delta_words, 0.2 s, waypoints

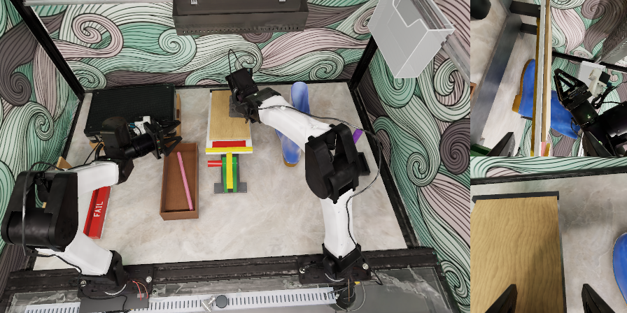R 27 701 624, -5 75 66, 100 5 1, 57. L -182 683 510, 77 22 60, 7 -96 26, 58. Camera 853, 0 85 52, 100 1 0

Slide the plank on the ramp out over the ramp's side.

R left 4 up 2 tipaway 2 tipleft 1 close 1 L tipaway 0 open 1
